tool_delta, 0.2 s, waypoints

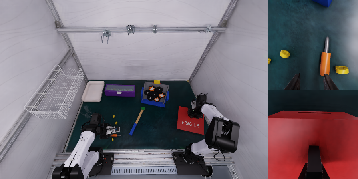R 471 816 427, 13 96 25, 96 -6 -26, 15. L -176 823 302, 41 87 29, 9 28 -96, 33. Camera 887, 0 75 66, 100 0 0

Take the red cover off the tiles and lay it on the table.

R492491513506492499517 L502514518496503503499
